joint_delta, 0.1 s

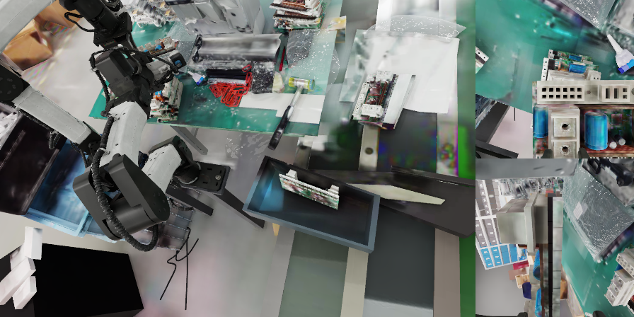R joints 34 39 21 -4 9 94, 256 -18 180, 85 37 -38, -35 -15 -93, 41. L joints -25 94 93 -87 -4 -48, 273 40 204, 6 4 -100, 40 -92 -1, 15. Camera -169 -576 668, 31 39 -87, 26 -91 -32

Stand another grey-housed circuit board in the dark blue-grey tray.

R488520485554485494459 L500500500500500500485
